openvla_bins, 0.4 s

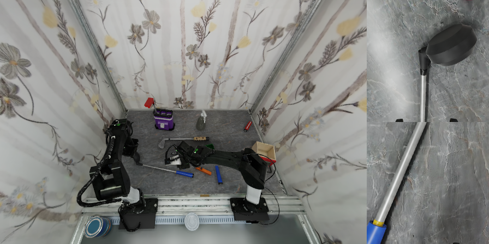R -40 252 846, -49 42 77, -20 -91 36, 35. L -298 189 806, -1 63 78, 19 -76 62, 34. Camera 897, 1 -63 -78

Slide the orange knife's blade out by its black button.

166 125 122 140 122 73 18 128 128 128 128 128 128 91
